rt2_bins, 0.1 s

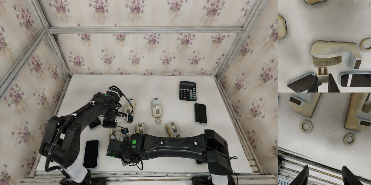R 113 84 110, 28 9 -96, 34 -94 1, 57. L 279 186 93, 7 -3 -100, -100 6 -7, 17. Camera -135 59 870, 64 -2 -77, -1 -100 1

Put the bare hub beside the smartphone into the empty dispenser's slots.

0 128 128 127 129 129 128 98 127 128 128 128 128 128 225
